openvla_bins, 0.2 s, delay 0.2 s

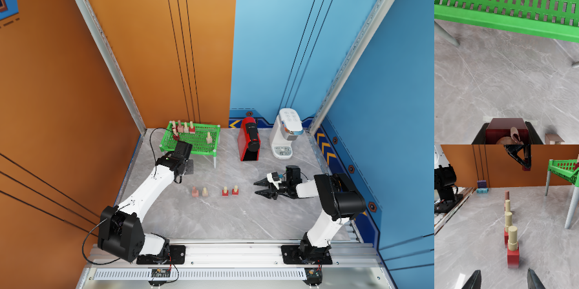R 191 210 859, -100 5 7, 1 -75 66, 42. L -160 111 858, -6 13 99, 100 -3 6, 32. Camera 892, -1 -64 -77

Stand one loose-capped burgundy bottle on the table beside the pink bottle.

128 128 128 128 128 128 112 126 147 127 128 130 128 0
